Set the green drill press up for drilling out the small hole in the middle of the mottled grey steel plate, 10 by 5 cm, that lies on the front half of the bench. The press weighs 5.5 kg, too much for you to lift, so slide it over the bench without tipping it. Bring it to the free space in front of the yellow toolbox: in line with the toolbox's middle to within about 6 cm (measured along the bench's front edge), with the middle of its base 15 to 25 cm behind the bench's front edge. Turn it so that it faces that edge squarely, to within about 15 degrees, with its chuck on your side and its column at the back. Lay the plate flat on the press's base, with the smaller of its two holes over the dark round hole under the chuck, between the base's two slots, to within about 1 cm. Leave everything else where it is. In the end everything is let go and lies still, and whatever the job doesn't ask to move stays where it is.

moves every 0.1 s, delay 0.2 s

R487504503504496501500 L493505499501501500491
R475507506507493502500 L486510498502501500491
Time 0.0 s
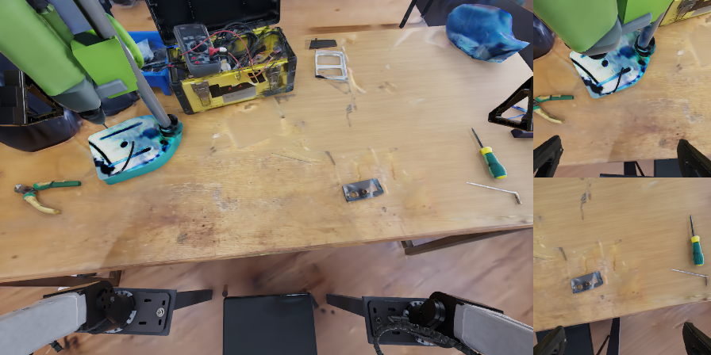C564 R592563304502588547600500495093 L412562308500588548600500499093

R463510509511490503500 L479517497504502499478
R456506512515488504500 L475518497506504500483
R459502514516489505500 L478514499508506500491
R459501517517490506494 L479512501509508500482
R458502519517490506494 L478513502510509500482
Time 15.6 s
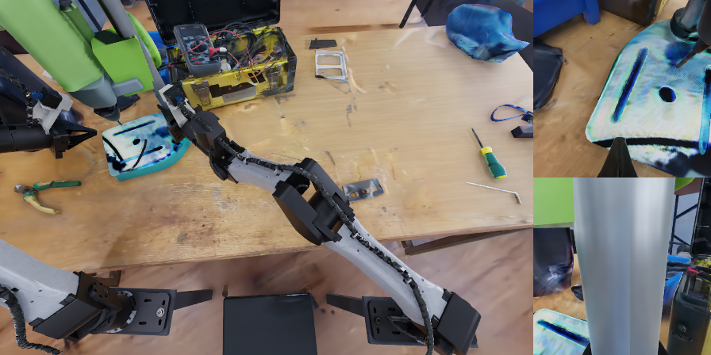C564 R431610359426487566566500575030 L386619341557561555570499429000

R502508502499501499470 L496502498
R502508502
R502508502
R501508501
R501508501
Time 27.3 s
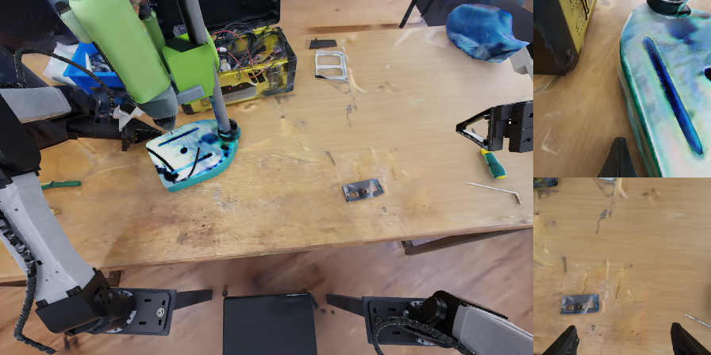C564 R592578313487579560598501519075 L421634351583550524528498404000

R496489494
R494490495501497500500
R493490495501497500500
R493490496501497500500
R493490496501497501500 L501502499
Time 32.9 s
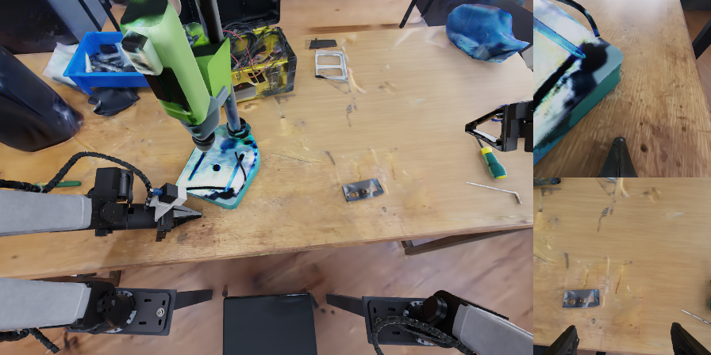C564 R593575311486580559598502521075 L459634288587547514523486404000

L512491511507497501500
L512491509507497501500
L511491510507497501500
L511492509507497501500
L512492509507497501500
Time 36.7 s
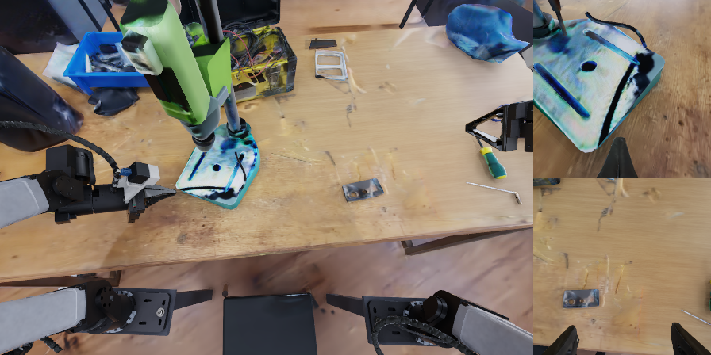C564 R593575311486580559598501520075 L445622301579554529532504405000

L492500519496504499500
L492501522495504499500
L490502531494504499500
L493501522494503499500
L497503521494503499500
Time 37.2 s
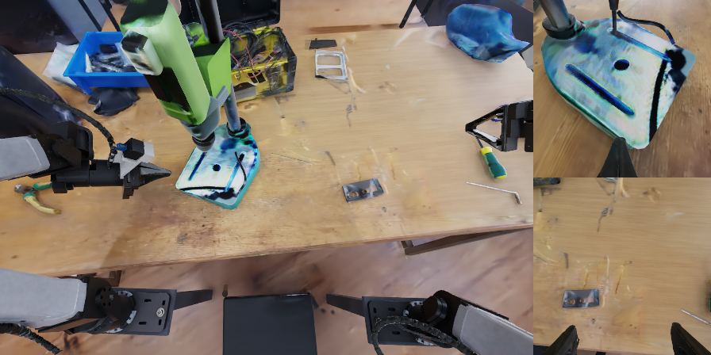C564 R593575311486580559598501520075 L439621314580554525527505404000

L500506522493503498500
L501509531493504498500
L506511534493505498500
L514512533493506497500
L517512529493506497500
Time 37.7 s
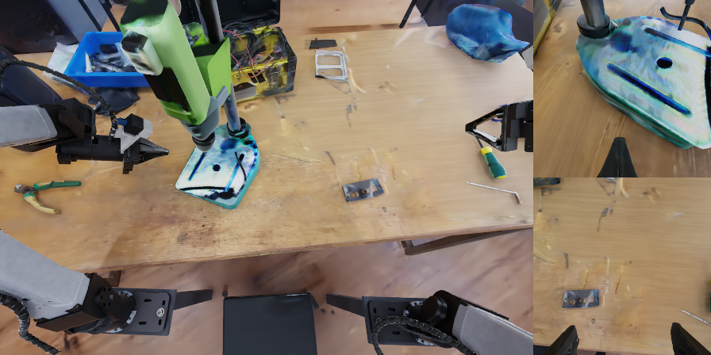C564 R593575311486580559598501520075 L435622329580554524525506403000

L520513528493505496500
L521514527492504495500
L521513526492504495500
L517511515491503495500
L518511508491502496500
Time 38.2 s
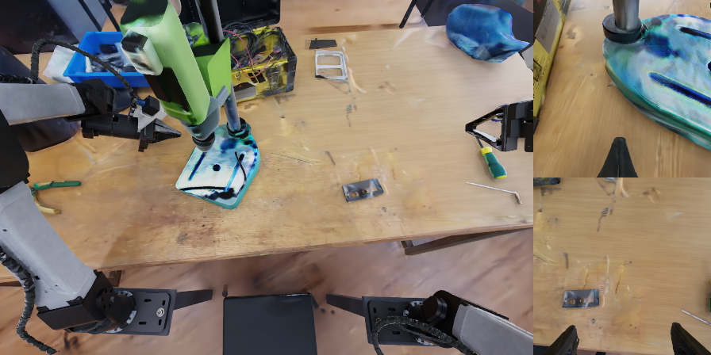C564 R593575311486580559598501520075 L440626345582553519517508402000

L519511502491501496500
L521512503491501497500
L520512503492501497500
L517511502493501498500
L515510500494500498500
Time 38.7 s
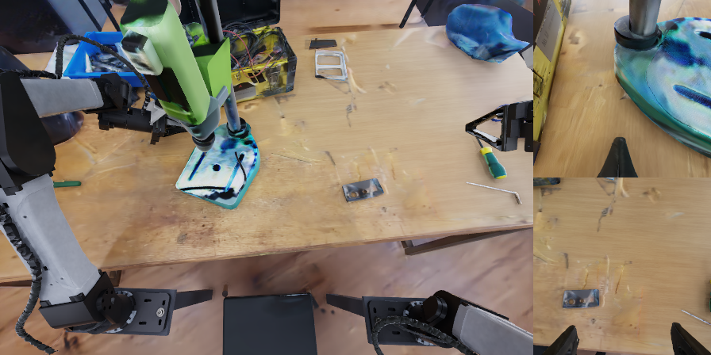C564 R593575311486580559598501520075 L445629351584552515515505401000

L514509499494500498500
L515510498494500498500
L515512497494500498500
L515513496493500498500
L512513493493500498500
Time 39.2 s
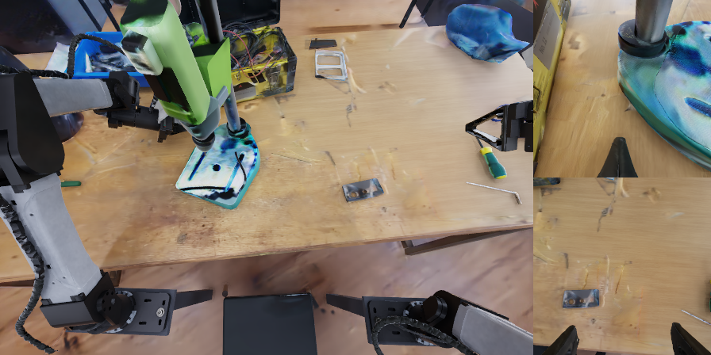C564 R593575311486580559598501520075 L449630353584552515514506401000

L510513492492500498500
L508513491492500498500
L507512491492500498500
L507512491492501498500
L507512490492501498500
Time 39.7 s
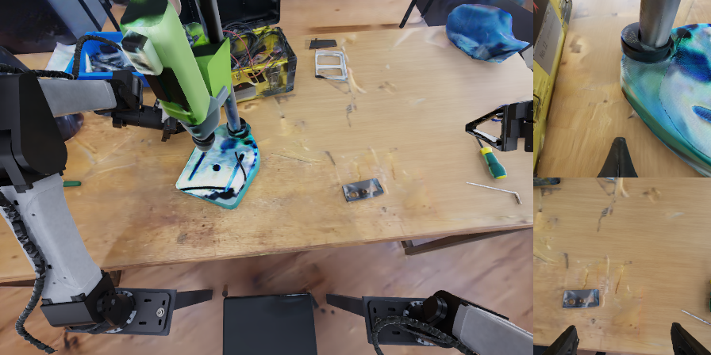C564 R593575311486580559598501520075 L450630354584551516515506401000

L506510491493501499500
L504506493495500499500
L502501496497500500500
L500500498
hold
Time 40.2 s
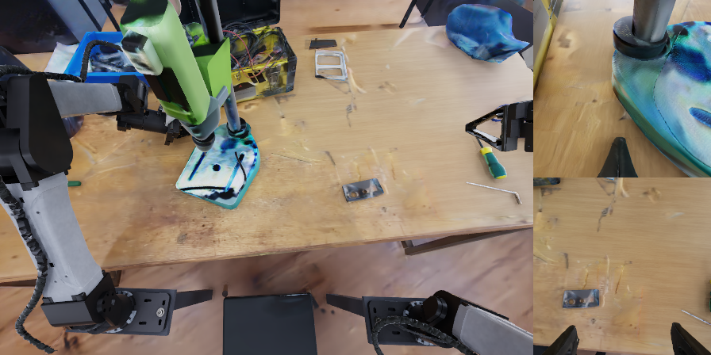C564 R593575311486580559598501520075 L452633352585551512514500401000

hold
hold
L499499502
L499499502
L499499502
L499499502
L500499502
L500499502
L500499502
L500499502
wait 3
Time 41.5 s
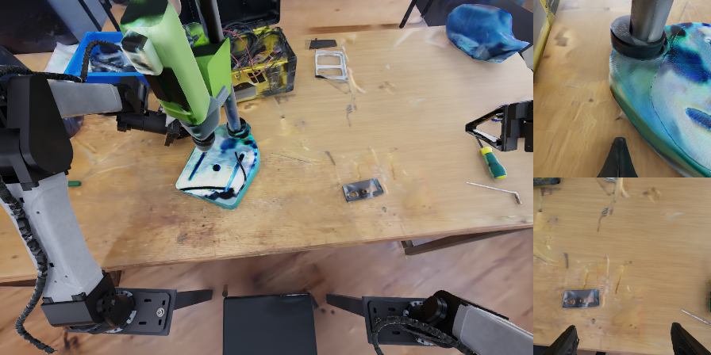C564 R593575311486580559598501520075 L452633351585551512514499401000

hold
L504501498
L508502494
L512502488
L513502482499500500500
L513495481499500500500
L513494480499501500500
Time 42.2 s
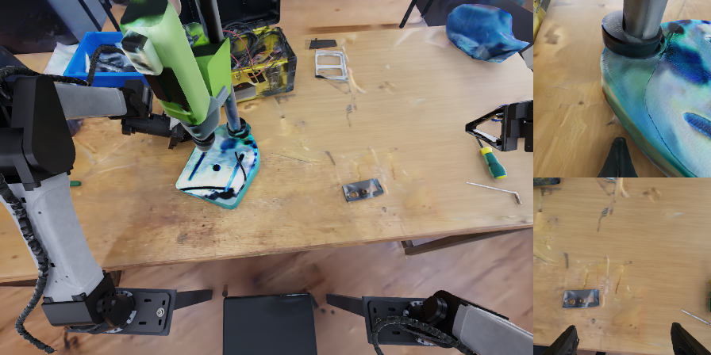C564 R593575311486580559598501520075 L455636349586551510514497401000

L515495475497502499500
L520496469495503498500
L524497462492504497500
L528498456489505496500
L532499451486506495500
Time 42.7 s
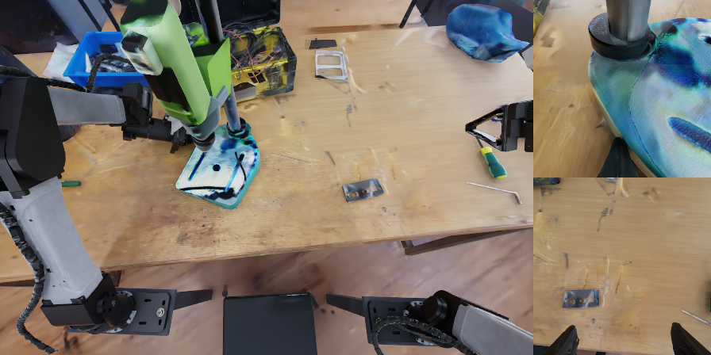C564 R593575311486580559598501520075 L455635347584552516516503401000

L535500446483507494500
L536501445481508492500
L539501440479509491500
L541502437477510490500
L540502437477511490500
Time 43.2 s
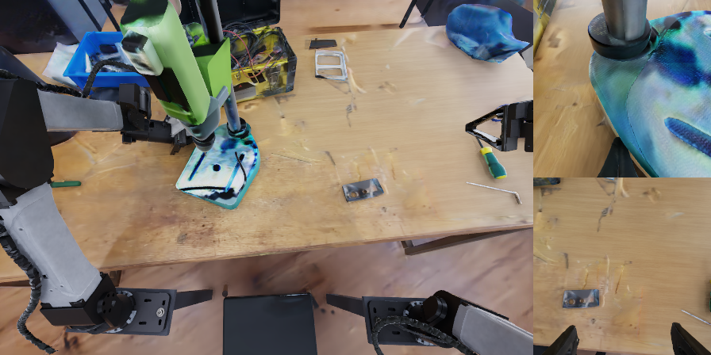C564 R593575311486580559598501520075 L455635347581555522520510402000

L540502438476511489500
L539502439476512488500
L539502438476512488500
L539502438476512489500
L540502438476512489500
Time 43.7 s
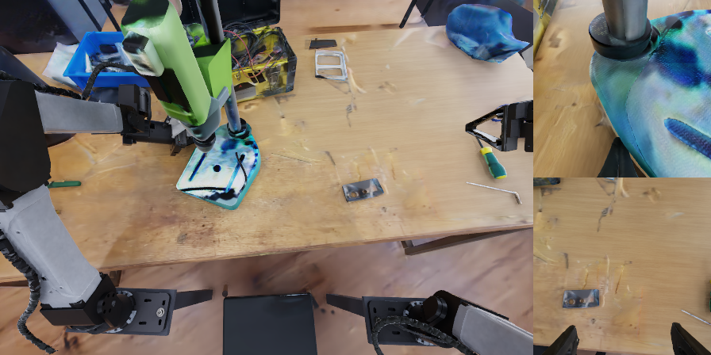C564 R593575311486580559598501520075 L455634347580555523521511403000

L540502438476512488500
L540502438476512488500
L540502438476512489500
L540502438476512489500
L540502438476512489500
L540502438476512488500
L540502438476512488500
L500500500500500500500
hold
L502500498
L503500498
L505500494494501498500
L509501489489500496500
L512501484485500494500
L515504478482500493500
L520505471482505492500
L525506463482509492500
L529506458481513491500
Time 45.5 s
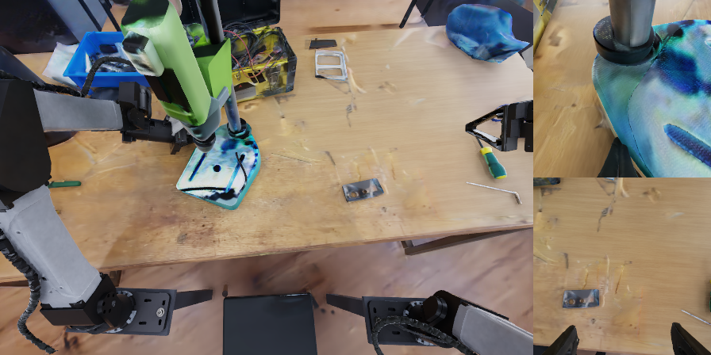C564 R593575311486580559598501520075 L456633346580556522523505403000

L532507452481516490500
L535507448480517489500
L537507445480518489500
L538508441479519488500
L540508438477519488500
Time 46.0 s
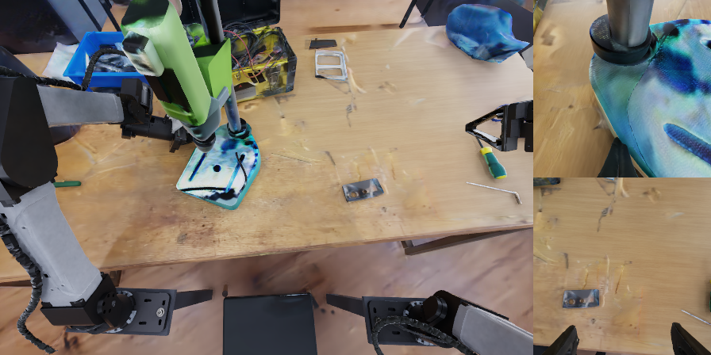C564 R593575311486580559598501520075 L456633347580557516518502402000

L540508438476517488500
L540508437475514487500
L540508437475512487500
L540508437474511488500
L540508437473511488500
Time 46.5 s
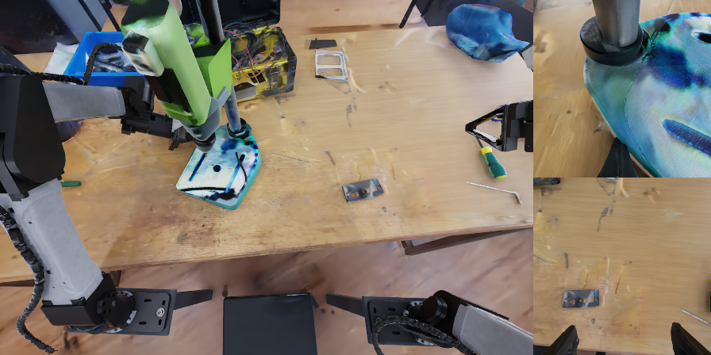C564 R593575311486580559598501520075 L456633347581558511510506401000

L540508437473511487500
L540508437473511487500
L539508437473510488500
L539508437472510488500
L539508437472510488500
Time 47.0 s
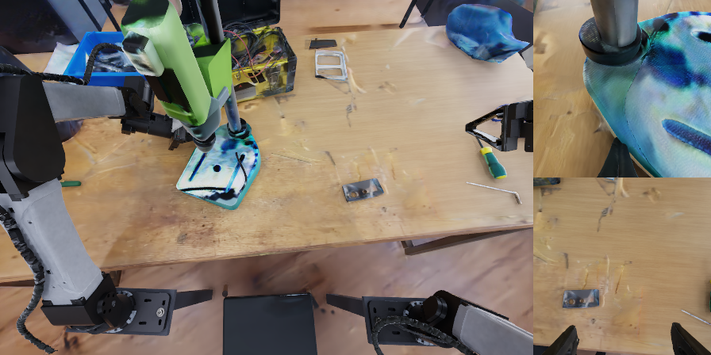C564 R593575311486580559598501520075 L456633347581558511509507401000

L539508438472510488500
L539508438472510487500
L539508438472510487500
L500500500500500500500
hold
L502500498
L503500498
R488505503504497502500 L496500499498499498500
R477509505507494503500 L490499500496496496500
R464514508510491505500 L484499500495494495500
R456510511513489507500 L480498500494492494500
R460504513515490507500 L480499499494492494500
R461503515516490508500 L482499493494493494500
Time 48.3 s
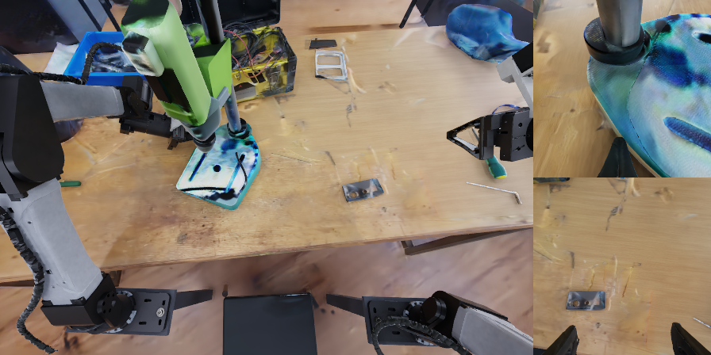C564 R586581312481578560596503526075 L455633347581557513511506401000

R460503516517490509500 L484500487494494494500
R461502515516490509500 L486500483495495494500
R459502516516490509500 L487497480497495495500
R458500517517489509500 L488492479500496496500
R460500515517490508500 L491488481502497496500
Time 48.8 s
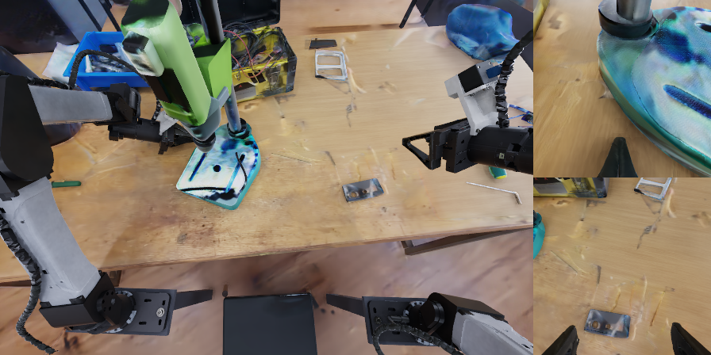C564 R571588315467567566592506540075 L448635345582555515520498402000

R460499515517490509500 L491486482504497497500
R459498516518490509500 L490487481504497498500
R460497516517490509500 L491488481504498498500
R459500517517490510496 L490488482505498498500
R459501518517491510500 L490489481505498498500
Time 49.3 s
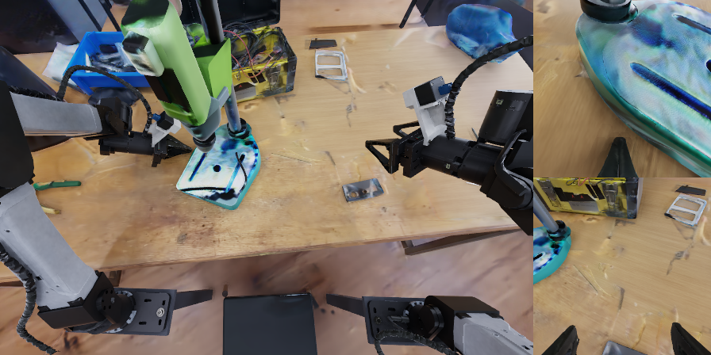C564 R556594319452554569584507553075 L444635336583554517524494403000

R458500517517491510500 L491490479505498498500
R458498517517491511500 L491490480505498498500
R457495518518491512500 L491489481505498498500
R457495517518491512500 L491490481505498498500
R456495516518491513500 L491490479505499498500
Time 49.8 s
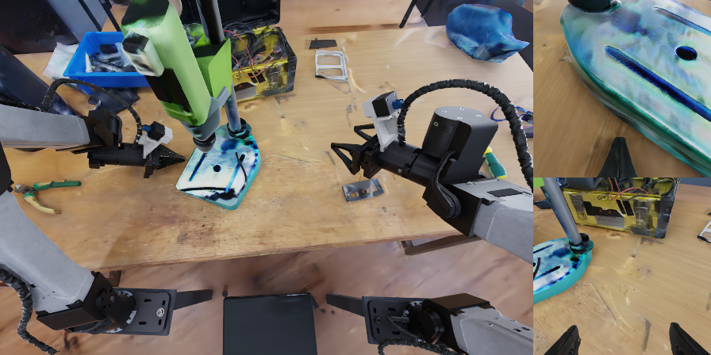C564 R540601324439540568576507564072 L441635329582554520527494404000

R457493516518491513500 L492491479505499498500
R457492516518491513500 L492491478505499498500
R457491516518492514494 L494491480503499498500
R455486518519492515494 L496491483503499498500
R455484519519492515500 L497491485503499498500
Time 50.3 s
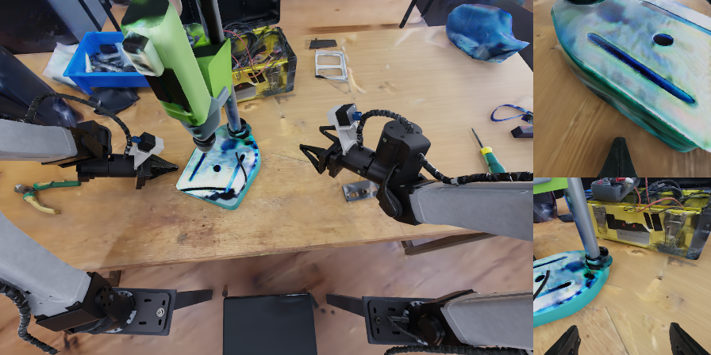C564 R524610330428526564568507573071 L438634322582553523529496404000

R457484518518493515500 L499492487502499498500
R461486516516494515500 L499492491502499498500
R466488512514495513500 L500492494502500498500
R473489509511496512500 L500493495
R482489505508497509500 L500493495
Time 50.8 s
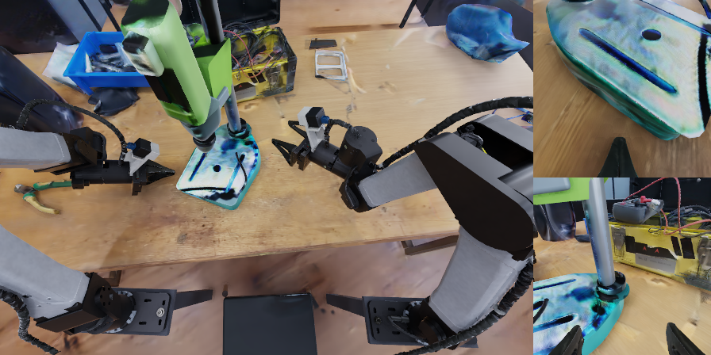C564 R507613337420506559559504580067 L436634318581553524530497405000

R486490504507497508500 L500494495
R487494503505498506500 L501495496
R486498503504497505500 L501498498
R486500501503497505500
R488501501503498504500
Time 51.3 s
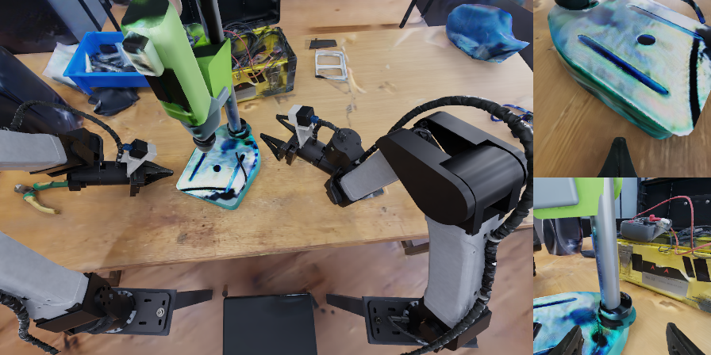C564 R500612340417494556556501583067 L436632317582551525530498405000

R489501501502498504500
R489501501502498504500
R489501501502498504500
R492501500501498503500
R494502498501499503500
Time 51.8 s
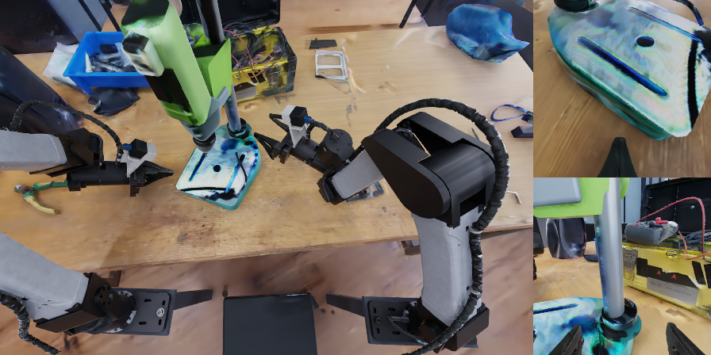C564 R496612342416490554554501584067 L437632317582551525530498405000

R496501497
R496501497
R497501498
R497501498
R498501498
hold
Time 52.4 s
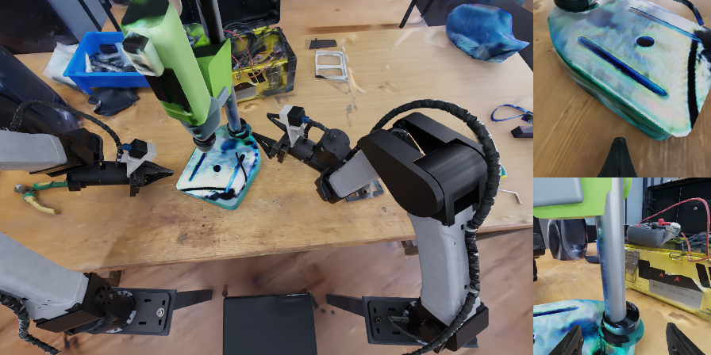C564 R495613342416489553553501585067 L437632317582551525530498405000

hold
hold
hold
R489499506501501500495
R478500510501501500495
R467502516500500500494
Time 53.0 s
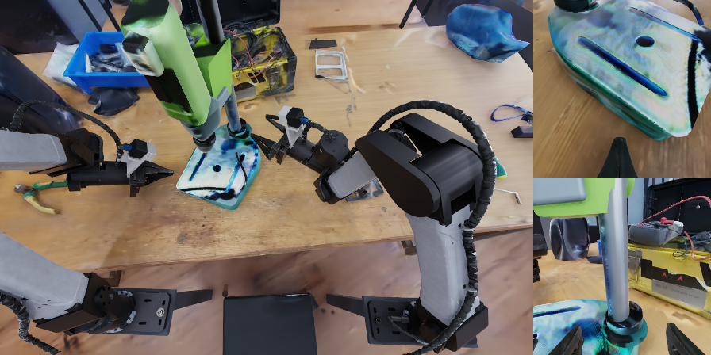C564 R494613342416489553553501585066 L437632317582551525530498405000

R466508517
R477513515496502497500
R483515515495502496495
R486515514495502496495
R485513515496502496500
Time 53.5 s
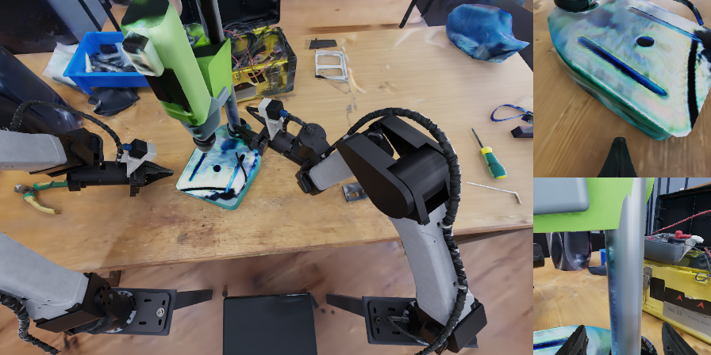C564 R482610346415483551551500586059 L437632317582551525530498405000

R487513511496502496500
R488513509496501496495
R491513508496501496495
R492512508496501496500
R493511507497501496500
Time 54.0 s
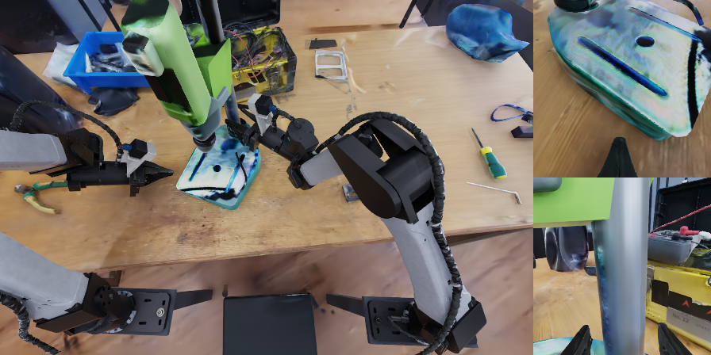C564 R477611350416484552552501585053 L437632317582551525530498405000

R492511507497501496500
R491511507497501496500
R494511505497501496500
R497511504497501496500
R499511503498501496460
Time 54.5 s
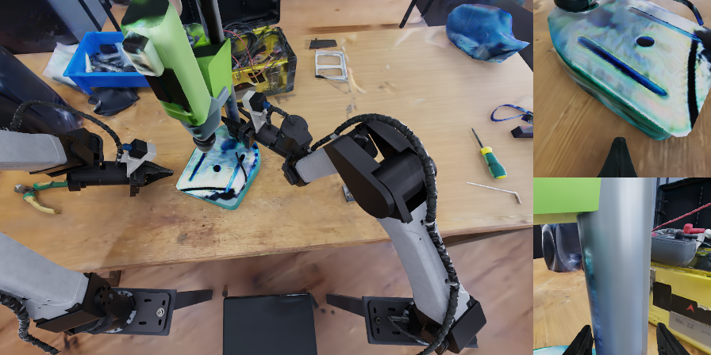C564 R474611352416485552552501585052 L437632317582551525530498405000

R499510503498501497460
R500509503498501497465
R501509504498502497469
R500509503498501497469
R500509504498501497469
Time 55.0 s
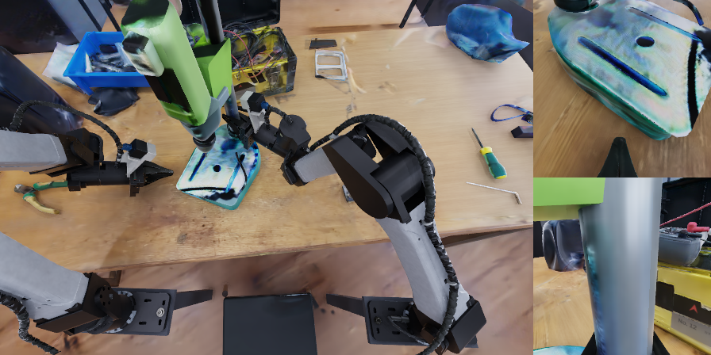C564 R473612352415485551552501585032 L437632317582551525530498405000

R500509503498501497490
R500509503498501497490
R500508503498501497490
R500509503498501497490
R500509503498501497490
R500509503498501497490
R500509503498501497490
R500509503498501497490
R500509498498498497490
R499507492498495497490
R497505487498493497490
R495504481498490497490
R495502476498488497490
R493501470497485497490
R494500465497483497490
R494500460498481497490
R495500456498480497490
R495498453498478498490
R496496451498478498490
R496494449498477498490
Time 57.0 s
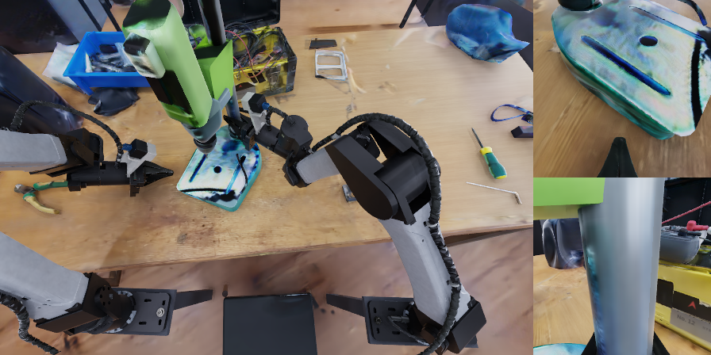C564 R475612351415487552552501585031 L437632317582551525530498405000

R497493448498477498490
R498490442498475498490
R501490442497476498490
R497487446499475500490
R493488451499476501490
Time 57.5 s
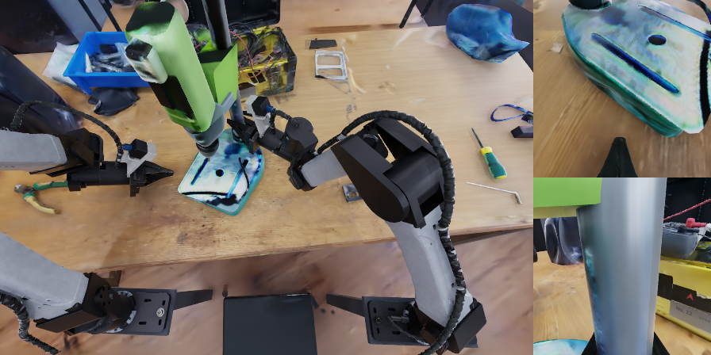C564 R477612347415490551552501586031 L437632317582551525530498405000

R493489451499476501490
R494487449499476501490
R493488451500476501490
R492489452500476502490
R491488453500476502490
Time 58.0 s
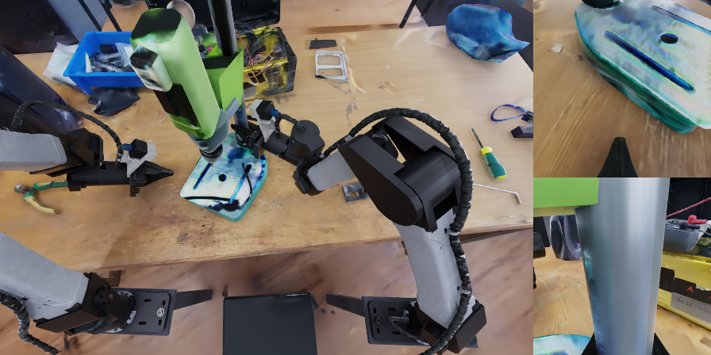C564 R480612344414493551551501586031 L437632317582551525530498405000

R491488453500476502490
R491487453500476502490
R490487454500476502490
R489487454500476502490
R500500500500500500490
